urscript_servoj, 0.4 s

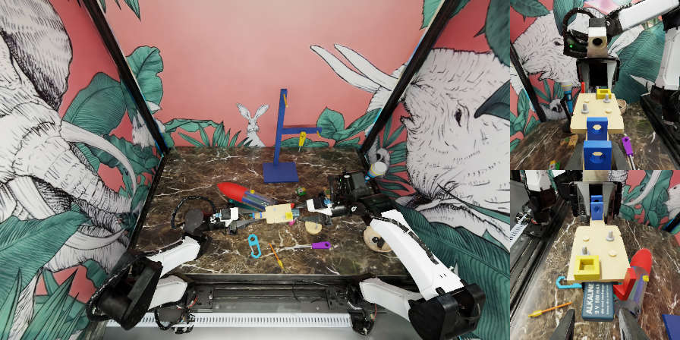R joints 15 66 60 -50 -61 -70, 208 -97 265, 3 91 -41, 96 8 26, 37. L joints -24 72 20 72 60 0, 196 51 265, 5 -98 17, -95 -10 -28, 20. Camera -106 52 886, 62 0 -78, 0 -100 0
servoj([0.2678, 1.1597, 1.0474, -0.8705, -1.0679, -1.2155]) # right
rq_move(153) # right
servoj([-0.4167, 1.2626, 0.3454, 1.2622, 1.0415, -0.0043]) # left
rq_move(201) # left

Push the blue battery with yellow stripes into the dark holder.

servoj([0.1876, 1.2017, 1.0523, -0.9925, -1.1932, -1.3891]) # right
rq_move(152) # right
rq_move(255) # left
